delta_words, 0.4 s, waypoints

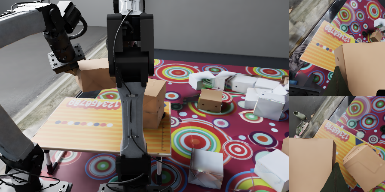R -99 335 800, -35 88 33, 87 17 46, 0. L -232 340 742, 4 86 50, 91 -24 33, 0. Camera 579, 0 50 86, 100 0 0

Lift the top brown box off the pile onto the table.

R left 20 up 1 near 5 tipnear 1 ccw 3 tipleft 4 L right 3 up 7 away 1 tipaway 1 tipright 2
